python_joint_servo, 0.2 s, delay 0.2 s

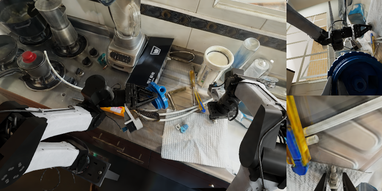R joints 7 121 85 -56 0 -22, 379 -191 18, -4 0 -100, 48 -88 -2, 27. L joints -8 76 16 60 56 101, 276 59 206, 43 -90 0, 19 9 -98, 10. Camera 14 -14 706, 44 19 -88, 38 -92 0
right.servo_j([0.129, 2.120, 1.492, -0.983, 0.001, -0.382])
right.gripper.move(0.027)
left.servo_j([-0.138, 1.331, 0.277, 1.055, 0.979, 1.769])
left.gripper.move(0.010)

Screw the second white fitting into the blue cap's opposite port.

right.servo_j([0.134, 2.124, 1.480, -0.944, -0.002, -0.387])
right.gripper.move(0.014)
left.servo_j([-0.138, 1.332, 0.277, 1.058, 0.979, 1.769])
left.gripper.move(0.000)
